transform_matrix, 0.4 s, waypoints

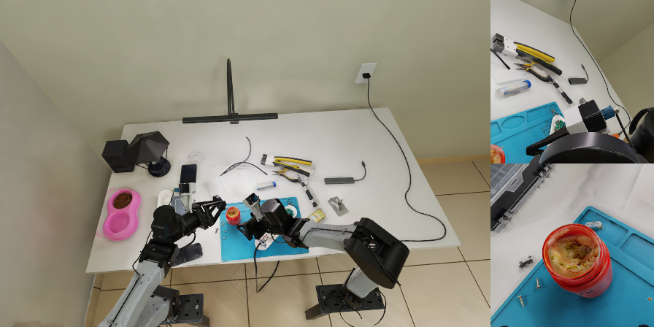R 264 31 75, 40 68 -61, 67 -67 -32, 80. L 265 116 232, 58 -80 -17, -47 -49 73, 55. Camera -101 33 987, 56 -1 -83, -6 -100 -3
right matrix: 0.629 0.666 0.401 0.264 0.280 -0.675 0.683 0.031 0.726 -0.317 -0.611 0.075; gripper: 0.080
left matrix: 0.670 -0.468 0.576 0.265 0.343 -0.493 -0.800 0.116 0.658 0.733 -0.170 0.232; gripper: 0.055

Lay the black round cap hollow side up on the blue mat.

right matrix: 0.978 0.041 0.207 0.264 -0.156 -0.521 0.839 0.042 0.142 -0.852 -0.503 0.192
left matrix: 0.670 -0.468 0.576 0.265 0.343 -0.492 -0.800 0.116 0.658 0.734 -0.169 0.232; gripper: 0.014
